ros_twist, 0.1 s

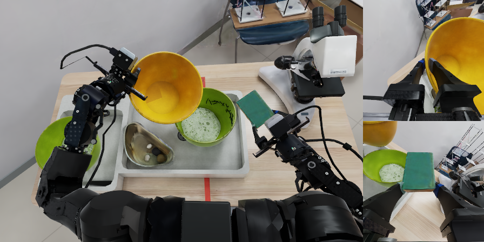R 302 -159 229, 85 39 -35, 50 -82 30, 55. L 424 202 320, 81 -33 -49, -51 -80 -30, 5. Camera -4 10 864, 43 9 -90, 2 -100 -9

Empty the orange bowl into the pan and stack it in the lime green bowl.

right_twist: {linear: {x: 0.024, y: 0.056, z: 0.069}, angular: {x: -0.02, y: -0.03, z: 0.12}}
right_gripper: {position: 0.013}
left_twist: {linear: {x: -0.014, y: -0.032, z: 0.013}, angular: {x: 0.09, y: -0.14, z: 0.01}}
left_gripper: {position: 0.000}
